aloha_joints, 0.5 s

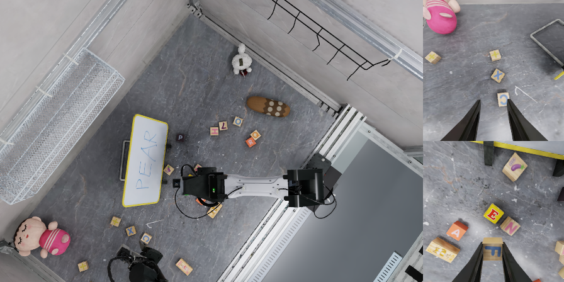R joints 38 108 76 -44 2 -1, 314 -59 57, 20 11 -97, 62 -79 4, 29. L joints -10 78 37 -8 -7 -7, 349 261 81, 65 0 -76, 0 -100 0, 45. Camera 321 -123 1210, 5 -6 -100, -80 -60 0
[-0.174, 1.367, 0.650, -0.139, -0.120, -0.127, 0.48, 0.671, 1.879, 1.321, -0.769, 0.039, -0.009, 0.31]

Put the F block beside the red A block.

[-0.174, 1.367, 0.650, -0.139, -0.120, -0.127, 0.47, 0.758, 1.972, 1.453, -0.814, -0.087, -0.378, 0.27]
